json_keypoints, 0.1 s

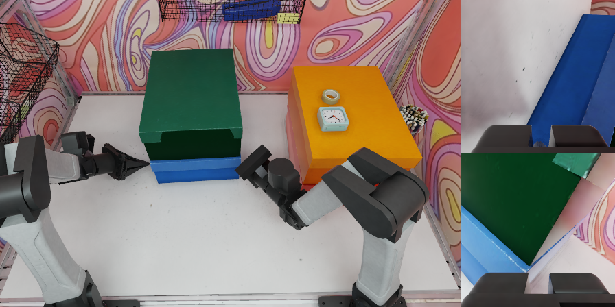R 391 -64 60, 84 50 -21, 54 -74 40, 0. L 401 246 45, 59 -60 -54, 48 -28 83, 0. Camera -110 3 768, 60 -1 -80, -2 -100 1
{"right": {"points": [290.2, -124.2, 85.3, 385.2, -56.5, 55.6, 396.1, -71.3, 63.6]}, "left": {"points": [330.0, 318.3, 109.8, 405.8, 243.5, 53.4, 396.3, 249.2, 36.8]}}

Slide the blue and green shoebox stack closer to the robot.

{"right": {"points": [290.8, -125.5, 65.1, 384.3, -55.6, 35.7, 395.6, -70.3, 43.3]}, "left": {"points": [318.4, 317.1, 107.2, 394.4, 240.1, 54.3, 385.4, 245.5, 37.2]}}
